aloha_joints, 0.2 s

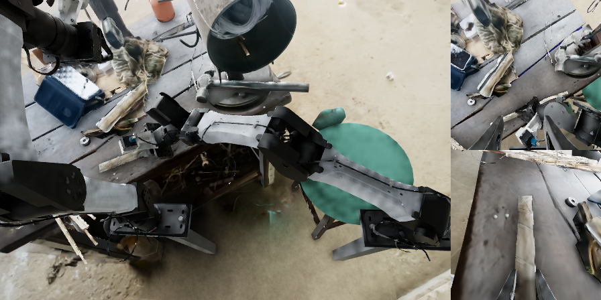R joints 68 165 140 -9 -31 -39, 186 373 19, -21 85 -49, 88 38 28, 20. L joints 13 77 97 -83 7 11, 279 354 307, 46 -1 -89, -1 -100 1, 44. Camera -122 -3 708, 41 17 -90, 7 -99 -15
[0.222, 1.348, 1.691, -1.450, 0.116, 0.197, 0.47, 1.180, 2.883, 2.439, -0.166, -0.544, -0.676, 0.21]

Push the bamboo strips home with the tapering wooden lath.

[0.222, 1.348, 1.691, -1.450, 0.116, 0.197, 0.48, 1.180, 2.883, 2.436, -0.160, -0.544, -0.676, 0.09]
